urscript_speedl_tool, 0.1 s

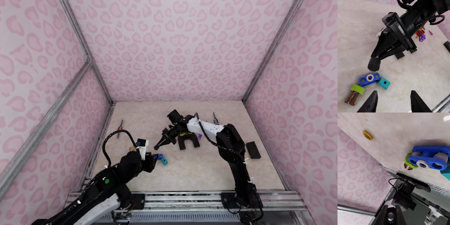R -64 751 405, -76 54 -37, 64 53 -55, 11. L -87 679 303, 52 52 68, 86 -36 -37, 44. Camera 872, -1 75 66, 100 1 0

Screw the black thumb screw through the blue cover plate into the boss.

speedl(in_tool([-0.042, 0.024, -0.009, -0.03, -0.14, 0.31]), a=5) # right
rq_move(255) # right
speedl(in_tool([0.001, -0.008, -0.002, 0.03, -0.01, 0.00]), a=5) # left
rq_move(129) # left
